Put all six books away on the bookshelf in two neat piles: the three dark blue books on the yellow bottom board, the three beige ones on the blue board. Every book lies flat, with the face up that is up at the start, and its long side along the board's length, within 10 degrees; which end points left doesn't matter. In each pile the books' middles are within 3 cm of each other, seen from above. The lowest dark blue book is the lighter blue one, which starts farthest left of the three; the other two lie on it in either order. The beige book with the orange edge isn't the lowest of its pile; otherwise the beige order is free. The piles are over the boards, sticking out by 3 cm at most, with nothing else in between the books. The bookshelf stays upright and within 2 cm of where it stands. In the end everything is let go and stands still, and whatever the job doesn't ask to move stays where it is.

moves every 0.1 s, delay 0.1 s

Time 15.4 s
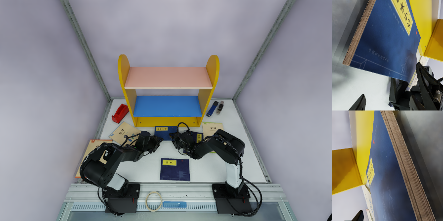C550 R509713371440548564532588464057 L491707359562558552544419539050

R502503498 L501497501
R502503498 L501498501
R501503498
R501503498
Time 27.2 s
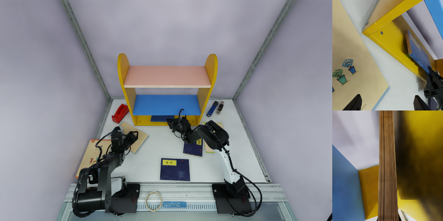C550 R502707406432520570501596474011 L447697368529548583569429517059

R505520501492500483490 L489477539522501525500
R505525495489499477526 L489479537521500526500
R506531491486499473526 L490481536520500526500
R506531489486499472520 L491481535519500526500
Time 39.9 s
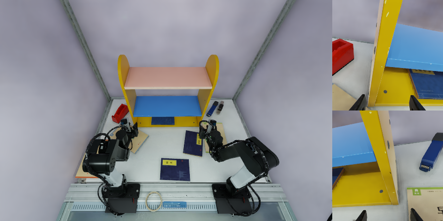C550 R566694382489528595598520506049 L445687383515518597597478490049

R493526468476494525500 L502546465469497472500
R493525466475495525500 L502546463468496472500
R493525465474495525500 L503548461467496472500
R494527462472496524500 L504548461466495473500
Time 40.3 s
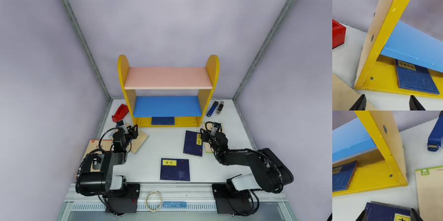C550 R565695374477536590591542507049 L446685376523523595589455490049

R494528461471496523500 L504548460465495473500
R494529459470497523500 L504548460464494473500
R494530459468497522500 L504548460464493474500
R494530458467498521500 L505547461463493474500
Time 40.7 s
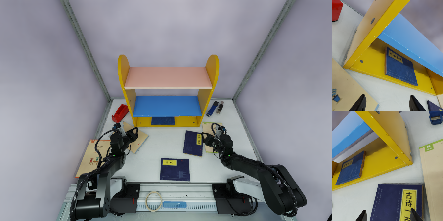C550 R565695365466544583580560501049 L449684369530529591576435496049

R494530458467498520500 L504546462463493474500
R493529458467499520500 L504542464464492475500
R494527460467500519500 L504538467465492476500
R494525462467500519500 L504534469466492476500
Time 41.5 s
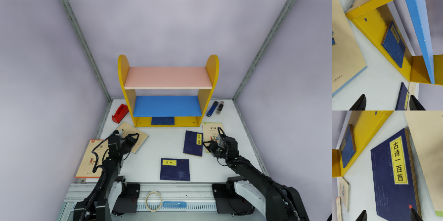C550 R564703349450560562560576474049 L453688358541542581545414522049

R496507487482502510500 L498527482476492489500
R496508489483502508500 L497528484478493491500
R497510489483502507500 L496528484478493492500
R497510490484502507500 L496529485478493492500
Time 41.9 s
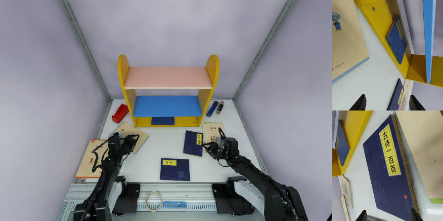C550 R564705347448564556555576465049 L454690356544545578537412530049

R498509491485503506500 L496529485478493493500
R497506493487502506500 L496527486480493494500
R497503494489502505500 L496525487482494496500
R497501495491501505500 L496523488484494497500
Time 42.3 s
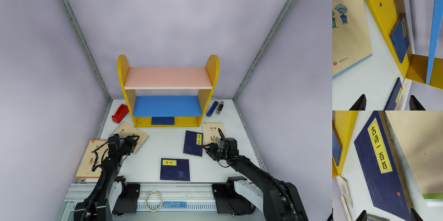C550 R564708345447567552553574459049 L454691355545547576532412536049

R497500495492501504500 L496523488484495498500
R497500496492501504500 L496523488484495498500
R497500496492501504500 L496523488484495498500
R497501496493501503500 L496522488485495498500
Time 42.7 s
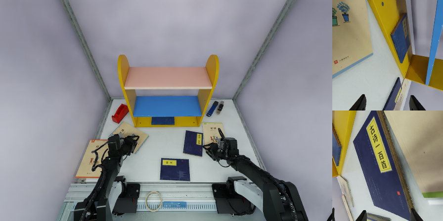C550 R564707345446567551552574457049 L454692354545549575530413538049

R498503495494501502500 L496519489488496499500
R499503495496501501500 L497515491491497500500
R499502498 L498511493493498500500
R500500500 L498508495495499500500
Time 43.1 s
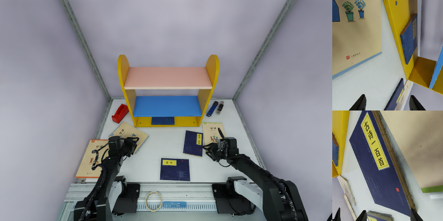C550 R564708344445569548550573452049 L453696353543554572528416546049

L499504497
hold
hold
hold
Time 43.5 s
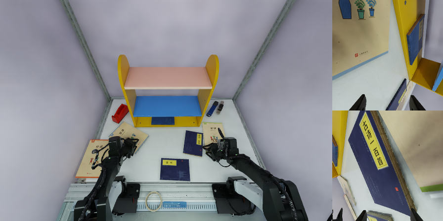C550 R564708344445569548549572452049 L453697351542557570527418550049

hold
R500509499
R500519497
R500523496
R500523494
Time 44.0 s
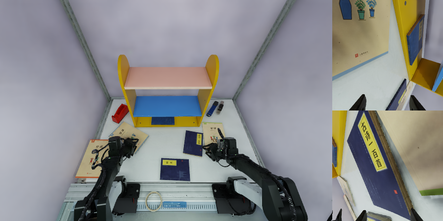C550 R564711344445569547549572451049 L453697352542557570527418550049

R500515498
R500512501503501500500
R497511501
R495510500501502499500
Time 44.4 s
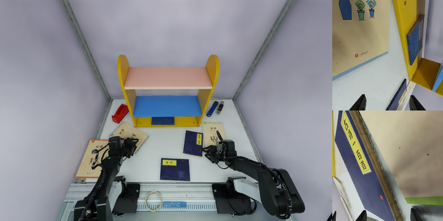C550 R564715344445569547549572452049 L453697352542557570528418550049

R492510498499503498500
R491511496498505498500
R486510495498506498500
R481509495498507498500
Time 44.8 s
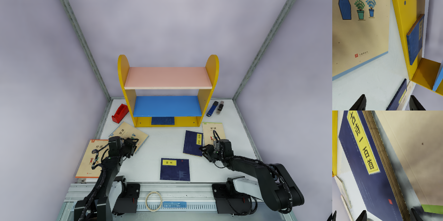C550 R559715345445567549550574454049 L453697352542557570528418550049

R474506498499507500500
R471501504501508501500
R476499508501508502500
R473498509503508503500
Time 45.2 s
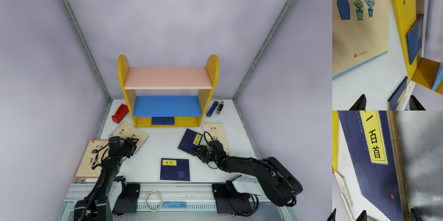C550 R547715344443567548550575456049 L453697352542557571528418550049

R469498509504507504500
R473498508505506504500
R473499508505505505500
R471499509505505506500
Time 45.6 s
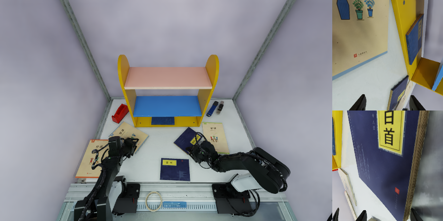C550 R536715345441563550547577458049 L453697352542557571528418550049

R475500508505504505500
R474500512504504504500
R474501516504504504500
R480501514503503503500
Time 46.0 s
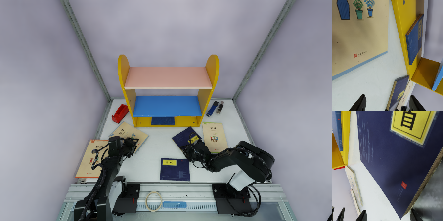C550 R526714347438558553543581461049 L453697352542557571528418550049

R483502516504503504500 L499500500
R485502517505503505500 L498501500500498501500
R486503517505503505500 L505499501
R491505513504503503500 L513496502
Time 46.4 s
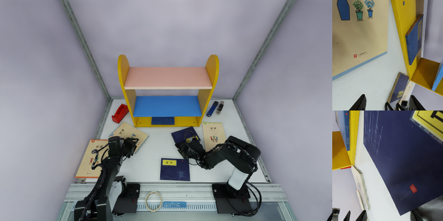C550 R518714353435552555538585465049 L453697352542557571528417549049

R502503501502503500500 L524495504500499500500
R509501492500503498500 L529493505
R512500488498503497500 L532493507501497499500
R514499486497503496500 L533494508501496499500
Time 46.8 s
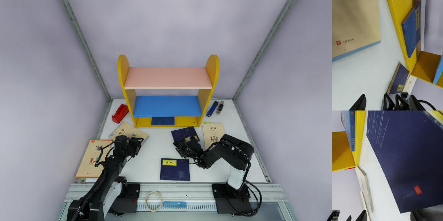C550 R516714354434549556537587467049 L463695352546556569531417546049

R514499489498503496500 L528496508500495499500
R512495492498504496500 L529497508500495499500
R512493493497504496500 L531498508501495499500
R511489495497504496500 L536498507501497499500
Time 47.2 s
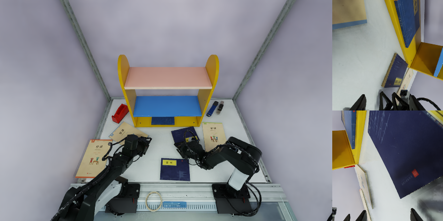C550 R517711351435551556538586465049 L475694352549556567533417545049

R510492496497504496500 L525498507501496499500
R515492504497505496500 L524499508502496499500
R520489511497507497500 L529500506502497499500
R525483516497508499500 L538504503500499499500
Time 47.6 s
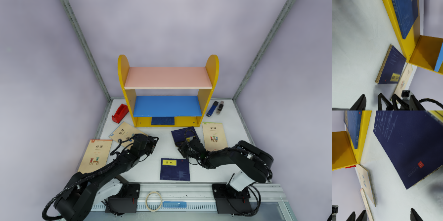C550 R519707351436554555539584463049 L486694353551555565535417543049

R520485513498506499500 L528502504
R526493509500505500500 L527503505501498499500
R533500506501504500500 L530505504501499499500
R543502507503505501500 L538510501500501500500
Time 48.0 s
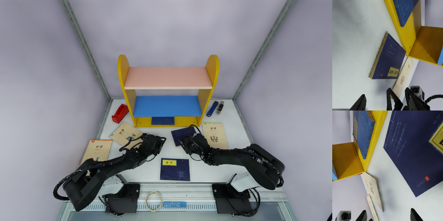C550 R525701356439553559535585460049 L498695353554555563536417542049

R532502502504503501500 L527507501
R528502502506502502500 L527508502501499499500
R528503505508502502500 L529510502501500500500
R534505507509504502500 L534514501500501500500
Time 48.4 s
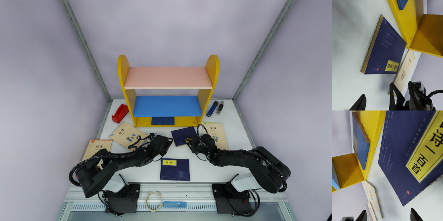C550 R536703358443552563531585458049 L509697352558555560538417540049

R528504506509503502500 L527512500500501500500
R514502501506501501500 L520512501500500500500
R505499499505499500500 L516514501500500501500
R502499499503500500500 L514516500499500501500
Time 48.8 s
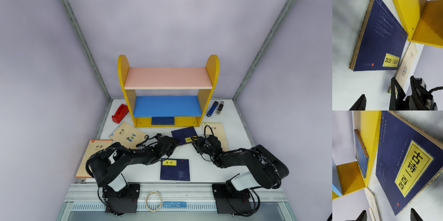C550 R545706360445549568528587460049 L519700353561555557540416538049

R504502497 L511516499499500502500
R505504497 L509514498
R505505496500501498500 L509512498499500501500
R505506496 L507513498
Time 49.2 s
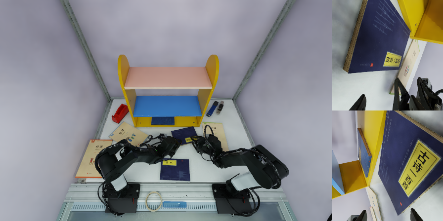C550 R544705360444547568528588462049 L523703353562555556541417537049

R506507496 L506513498498500502500
R506508496 L506514497
R506508496499501498500 L506513496
R506508496 L504513495
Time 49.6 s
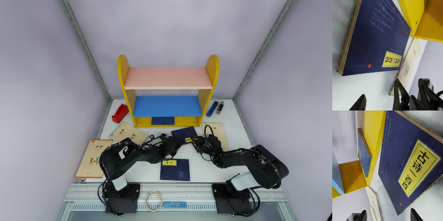C550 R544705360444548568528588461049 L525704354562555555541417537049

R506507496 L501512495
R506507496 L500510495
R506506496 L499510496
R505505497 L499510496
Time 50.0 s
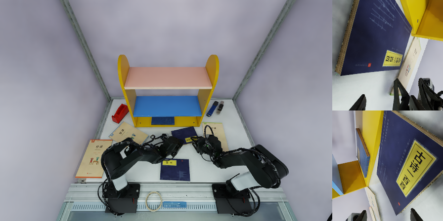C550 R545706360445549568529587461049 L526704353562555555542417537049

R503502499 L499510496
L499509497
L498506498
L497504500
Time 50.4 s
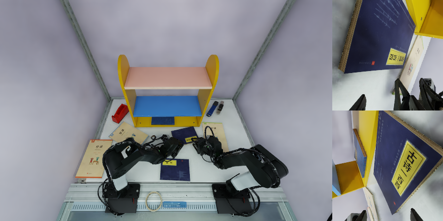C550 R546707359445549568529587460049 L526706352562557554542418538049

L497502501
L497502500
L498502500
L498502499
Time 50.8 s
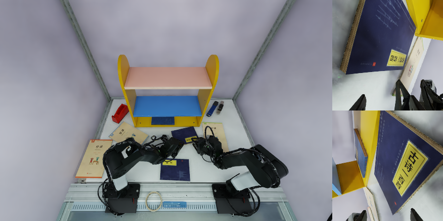C550 R545707359445549568529587461049 L526706353561557555542418538049

L498502499
L499502499
L499502499
L499502499
L499502499
L499502499
L499502499
R501502500501500501500 L505506502
R502503500503500501500 L512510506501500500500
R502507501 L512512506
R501507502 L513506506502501497500
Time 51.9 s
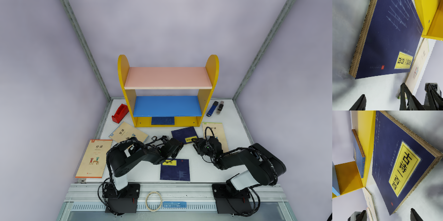C550 R546709359445549568529587460049 L526711352559560554545420540049

R499505504503500502500 L510499506503500496500
R498504504503499502500 L509499506503500496500
R497503504503499502500 L507501505502501497500
R497504503 L504505503
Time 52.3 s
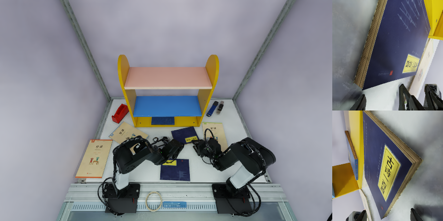C550 R547714359446550568530586459049 L527714353560559554544419539049

R496501508502499501500 L502504507
R495502511 L500503512
R492503511498498500500 L497503514499503501500
R490503510498496499500 L493503516499503501500
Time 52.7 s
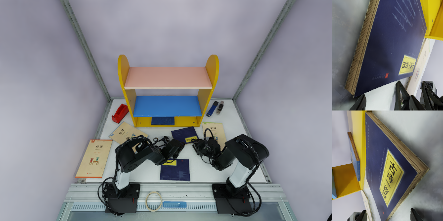C550 R546714361446547569528588462049 L528714355562556555542417538049

R486503507498494499500 L488504520499504502500
R483504505498491499500 L486504522499504502500
R484503507498492500500 L486504523499503502500
R488503508498493500500 L487505521499502502500
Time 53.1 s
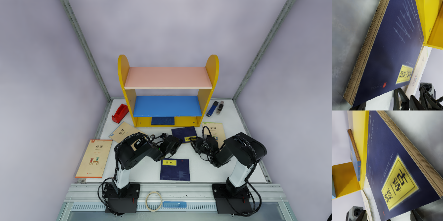C550 R543714364443548567530588463049 L525714361562556554541417538049

R492501506499495500500 L491506515499502502500
R495499504500497500500 L492508511500503503500
R497499500 L492507511499503503500
R498499498 L491507515499502503500
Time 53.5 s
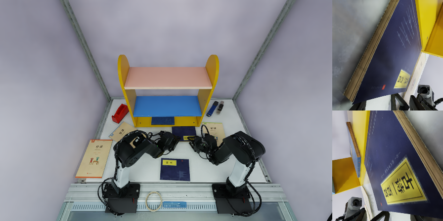C550 R541714365440547564531588464049 L523714365564556553541417538049

R497497497500499500507 L490503520500500503500
R496495497500499500507 L489500525501498504500
R498496497500499499505 L491491529502497504500
R499498497 L493482532504496504500
